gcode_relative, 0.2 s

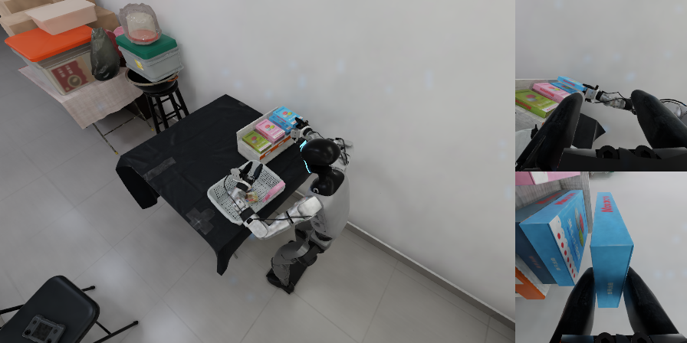R 371 -398 202, 91 -41 -1, 1 -1 100, 24. L 306 79 297, 11 -94 33, -91 4 42, 57. Camera -151 657 1172, 38 -50 -78, -79 -61 0

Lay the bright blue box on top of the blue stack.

T1 G91 G1 X-0.6 Y-0.3 Z-15.1 A-0.2 B0.3 C-0.4 S19.8
